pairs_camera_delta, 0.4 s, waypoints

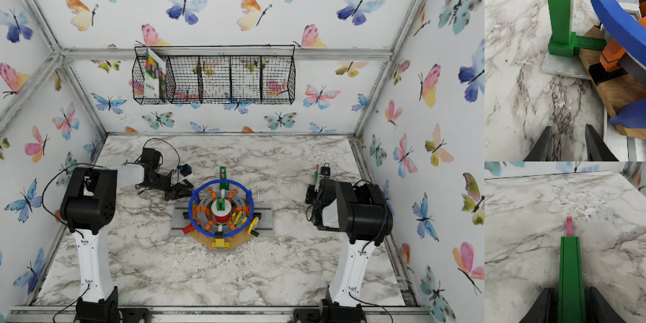R 293 100 1040, 14 -34 93, 99 12 -11, 42. L -196 108 1008, 77 29 57, 17 76 -62, 35. Camera 883, 0 -63 -78

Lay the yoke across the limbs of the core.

R: position x=+2 y=-2 z=+3 rotation rx=+0.2 ry=+0.0 rz=+0.0 grip=-4 | L: position x=+0 y=+0 z=+0 grip=+1
